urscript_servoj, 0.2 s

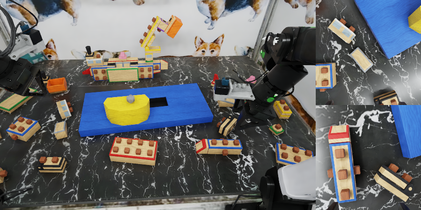R joints -10 71 53 -66 -21 -87, 218 -276 108, 13 33 -94, 98 -17 8, 57. L joints -8 66 69 -68 7 16, 250 247 208, 41 -18 -89, -42 -91 -1, 60. Camera -158 -35 505, 74 -4 -67, -6 -100 0
servoj([-0.1671, 1.2334, 0.9185, -1.1519, -0.3690, -1.5222]) # right
rq_move(97) # right
servoj([-0.1383, 1.1466, 1.2035, -1.1783, 0.1182, 0.2719]) # left
rq_move(90) # left

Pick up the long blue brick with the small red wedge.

servoj([-0.1488, 1.2467, 0.8757, -1.1834, -0.4165, -1.5858]) # right
rq_move(98) # right
servoj([-0.1381, 1.1373, 1.2205, -1.2058, 0.1324, 0.2779]) # left
